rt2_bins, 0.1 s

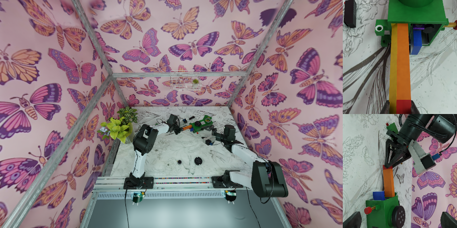R 305 -170 164, 52 78 -34, 47 8 88, 91. L 408 -19 56, 29 -64 -71, -92 -39 -2, 21. Camera -114 77 889, 65 0 -76, -1 -100 0

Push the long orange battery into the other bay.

0 133 128 129 131 140 122 0 128 128 128 128 128 128 205
